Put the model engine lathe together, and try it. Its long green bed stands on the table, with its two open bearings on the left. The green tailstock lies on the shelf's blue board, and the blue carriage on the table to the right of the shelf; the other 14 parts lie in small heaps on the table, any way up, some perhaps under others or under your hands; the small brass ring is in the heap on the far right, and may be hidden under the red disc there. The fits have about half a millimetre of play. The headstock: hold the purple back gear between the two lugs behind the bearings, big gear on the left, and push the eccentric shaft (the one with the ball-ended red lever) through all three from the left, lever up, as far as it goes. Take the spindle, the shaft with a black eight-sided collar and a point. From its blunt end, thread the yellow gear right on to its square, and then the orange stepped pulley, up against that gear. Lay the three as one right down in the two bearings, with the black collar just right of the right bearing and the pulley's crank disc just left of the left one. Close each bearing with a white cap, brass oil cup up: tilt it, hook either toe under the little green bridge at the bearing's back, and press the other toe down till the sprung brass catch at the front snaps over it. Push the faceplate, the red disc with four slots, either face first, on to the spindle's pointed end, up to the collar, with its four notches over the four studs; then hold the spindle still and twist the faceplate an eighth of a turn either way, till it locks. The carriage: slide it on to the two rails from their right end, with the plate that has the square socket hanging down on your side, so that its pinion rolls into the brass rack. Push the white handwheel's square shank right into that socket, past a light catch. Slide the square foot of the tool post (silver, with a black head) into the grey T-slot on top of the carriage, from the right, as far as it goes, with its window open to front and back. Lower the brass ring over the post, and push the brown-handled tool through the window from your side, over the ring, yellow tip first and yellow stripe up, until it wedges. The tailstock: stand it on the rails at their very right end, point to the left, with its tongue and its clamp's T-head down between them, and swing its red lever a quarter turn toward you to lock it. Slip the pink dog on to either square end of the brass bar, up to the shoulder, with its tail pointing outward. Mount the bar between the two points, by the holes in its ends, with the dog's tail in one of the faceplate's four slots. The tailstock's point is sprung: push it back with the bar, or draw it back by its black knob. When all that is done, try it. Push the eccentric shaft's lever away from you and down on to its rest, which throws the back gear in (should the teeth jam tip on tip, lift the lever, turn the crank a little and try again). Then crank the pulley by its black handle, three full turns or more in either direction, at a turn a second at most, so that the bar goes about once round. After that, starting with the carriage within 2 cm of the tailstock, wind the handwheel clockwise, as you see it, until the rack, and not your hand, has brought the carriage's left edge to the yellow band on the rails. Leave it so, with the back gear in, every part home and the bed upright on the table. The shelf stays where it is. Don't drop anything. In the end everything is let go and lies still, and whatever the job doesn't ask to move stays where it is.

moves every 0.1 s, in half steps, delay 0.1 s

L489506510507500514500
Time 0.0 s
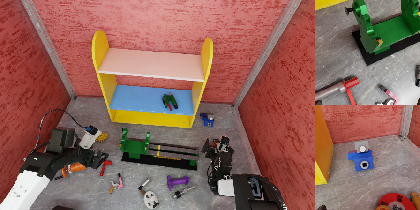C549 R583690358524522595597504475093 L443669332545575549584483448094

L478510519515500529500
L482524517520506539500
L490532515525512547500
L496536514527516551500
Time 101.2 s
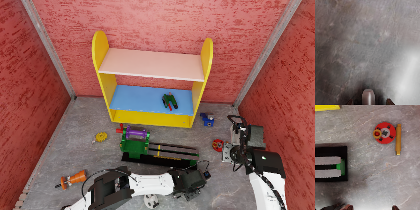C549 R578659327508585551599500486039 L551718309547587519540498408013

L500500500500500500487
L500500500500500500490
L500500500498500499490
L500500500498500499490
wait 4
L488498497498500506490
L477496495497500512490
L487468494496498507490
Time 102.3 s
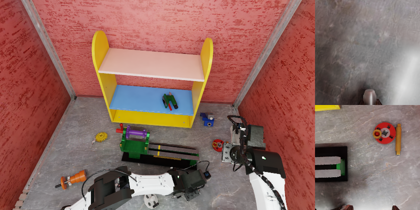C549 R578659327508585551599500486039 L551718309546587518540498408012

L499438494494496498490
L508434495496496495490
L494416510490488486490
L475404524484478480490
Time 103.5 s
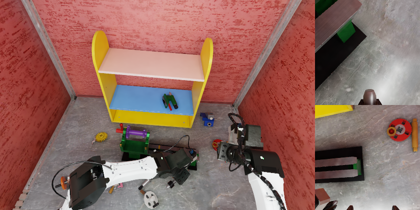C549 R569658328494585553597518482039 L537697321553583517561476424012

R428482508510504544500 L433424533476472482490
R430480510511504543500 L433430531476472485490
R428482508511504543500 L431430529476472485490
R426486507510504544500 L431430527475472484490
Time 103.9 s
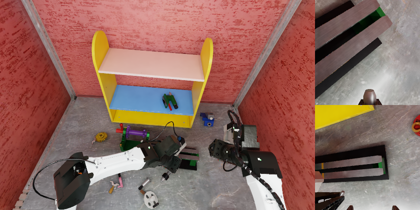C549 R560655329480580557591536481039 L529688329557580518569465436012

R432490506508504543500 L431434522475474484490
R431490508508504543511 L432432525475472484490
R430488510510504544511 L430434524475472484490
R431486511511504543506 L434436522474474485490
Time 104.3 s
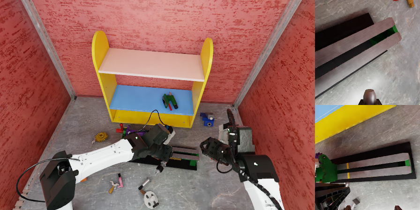C549 R550654330467573560583553480049 L519680337560577519574454451012

R431482511510504544500 L431434522475474484490
R433480512511504545500 L433430523475472484490
R436480511511502543500 L439426520476474482490
R436478511512502544500 L440418523477474480490
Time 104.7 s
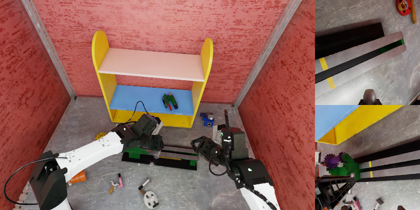C549 R541652331456564563571568481050 L509675343561577520578446468012

R433472512512502544500 L443410525478474479490
R436472511513502542500 L445412522481474478490
R439470510513504542500 L448410526487476480490
R444470509513504542500 L451410528494480480490
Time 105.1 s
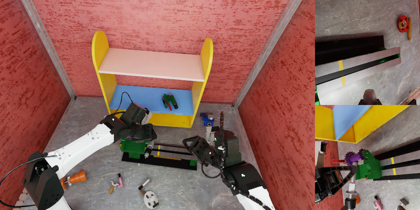C549 R531650331445553565557580483050 L501667351563574523577439484012

R446470510516506541500 L453408536500480481490
R464472512513506532500 L464422522501486484490
R455466511516506539500 L479440503500494488490
R446460510519508545500 L491454487499500490490
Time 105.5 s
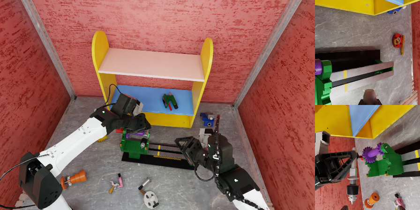C549 R524648332438542567543589484050 L495660358564571530576435491012

R430462505520506553500 L495462482498502492490
R430454505520506558500 L496462483501502491490
R437440509521510563500 L496460483501500491490
R437434509522510566500 L495460485501500491490
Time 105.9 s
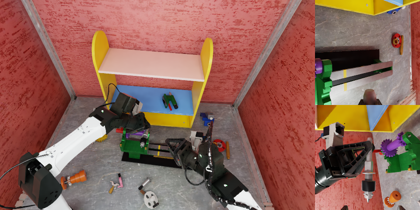C549 R511647330430524567522597488050 L495660357565571529575434492012

R436444507520508565500 L494464487502500494490
R440450504518508564500 L497474491
R466454504515508550500 L499488497
R482468503512506534500
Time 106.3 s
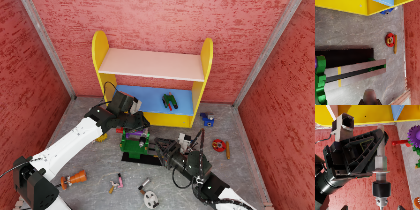C549 R499646330427506568499600491050 L495654356567568529573432490012

R491480499509506520500 L499506502
R489502495505502510500 L499506502
R485522493501500503500 L501504503
R491526496499500502500 L501504503
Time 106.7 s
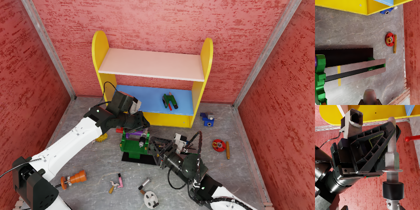C549 R497645330427500568493600493050 L495655355567568529573432491012

R492520495499500502500 L501504503
R493516496 L501504503
R493516496502500501500 L501504503
R493518496500500500500 L501504503
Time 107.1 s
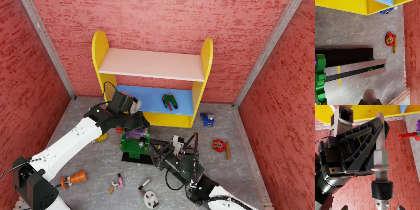C549 R495647330426502567494599491050 L495655355567568529573432491012

R494518494 L501504503
R497514493 L501504503
R500510496 L501504503
R502506497 L501504503
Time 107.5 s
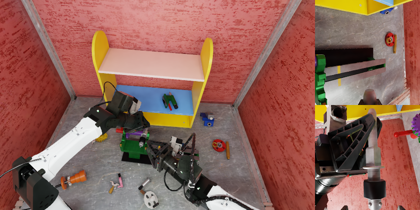C549 R494649329426504567496599489050 L495655355567568529573432491012

R502502497 L501504503
R502504497 L501502503
R504504498 L501504503
hold
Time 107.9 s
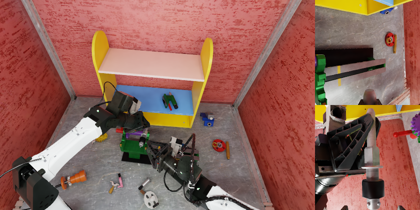C549 R494650329426503567495599490050 L495655355567568529573432491012

hold
hold
hold
hold
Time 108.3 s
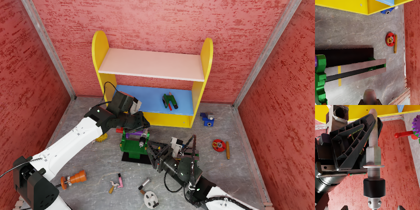C549 R494650329426502568494599491050 L495655356567569529573432491012

hold
hold
R493504507500498500500
R488506516501496503500
R482504521
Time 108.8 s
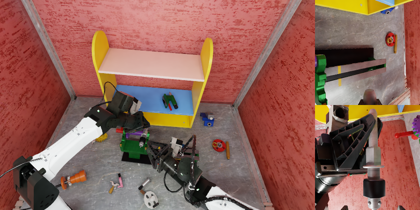C549 R493651330426502568494599491050 L495655356567569529573432491012

R480494520502496504500
R483480515506498506500
R485468516506498509500
R485464516506498509500
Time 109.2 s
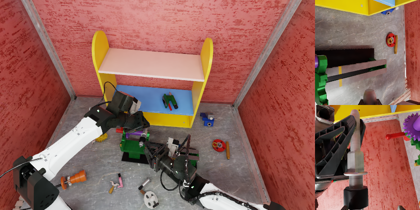C549 R491655331426504567496599489050 L494655356566569530574433492012

R482464517506498506500 L505498496
R482464517506498506500 L505498496
R483466515506498506500 L506498494
R483470515504498505500 L507498493
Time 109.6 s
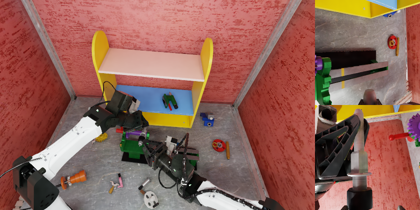C549 R489654333426503567495599490050 L493655357565569531574433492012

R487474513 L507498493
R492474509 L507496493
R496476507 L504498498
R494476506
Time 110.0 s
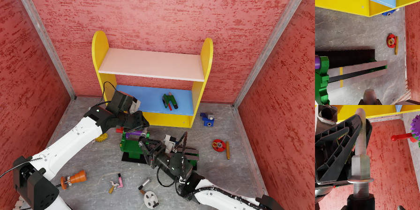C549 R488653334426502567494599490050 L494655356566569530573433492012

R494476506
R494476506
R497480505
R498490503
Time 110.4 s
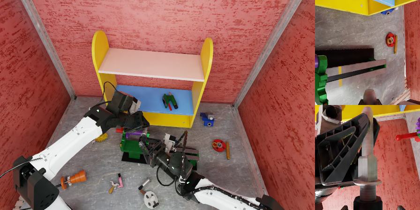C549 R487650334426499567492599492050 L494655356567569529573432492012

hold
R500504500
R502504501
hold
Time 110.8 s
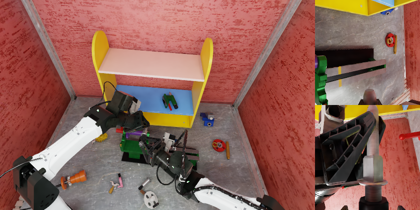C549 R487650334425500566493599492050 L494655356567568529573432491012

hold
hold
hold
R500498500502500501460
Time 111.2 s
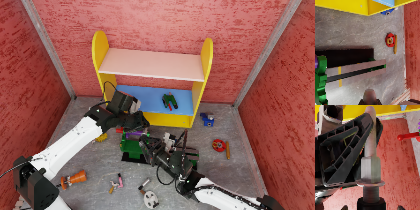C549 R487651335425501566493599491050 L495655356567568529573432491012

R500498500502500501460
R500498500502500501469
R500500500500500500475
R500500500500500500474
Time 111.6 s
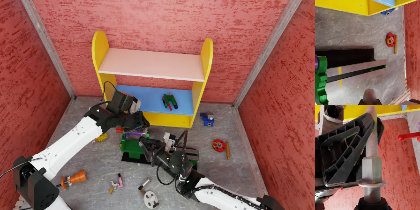C549 R487650335425500566493599491027 L494655356567569529573432491012

R500500500500500500474
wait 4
L498500499500500500520
L498500499500500500520
L498500499500500500516
L497502498
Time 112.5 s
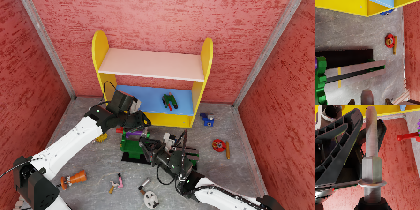C549 R487651335425501566493599491027 L495655357567568530573432491030

R498496499 L497502498
R498496499 L497504498
R500494500 L498504496
R501494498 L498504496
R501494498 L498502496
R501494498 L498502496
R501494498 L498502496
R501494498 L498502496
R501494498 L498502496
R501494498 L499502497
R501494498 L499502497
R500494500
R500494500
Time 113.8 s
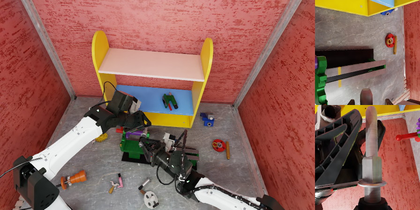C549 R487651335425501566494599491027 L495655356567568529573432492030

R500494500
R500494500
R500496500 L490502486496502502500
R500496500 L480502473491504506500
L452490474491496511500
L429474481493486515500
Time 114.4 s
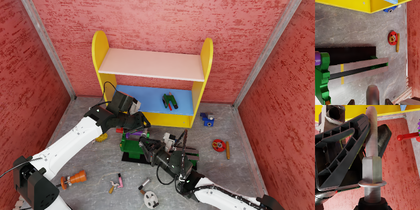C549 R487651335425501566493599491027 L493657354565572526575435493030

L417464511498474518500
L409468534501464524500
R503500502 L408496548496460528500
L409522549491460530500
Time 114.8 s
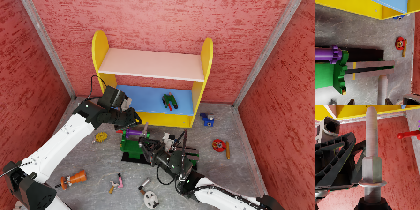C549 R487651334425500566493599491027 L481649357555575536580440501030

L425540542485464526500
L424554541484464525518
L421550537484464525518
L422542536488466523510
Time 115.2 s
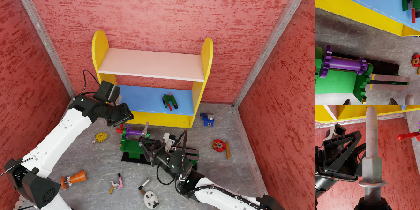C549 R487651335425500566493599491027 L470653363541583539585450516047

L418544535487466525500
L417552533484466525500
L421556527482468524500
L421564523479468525500
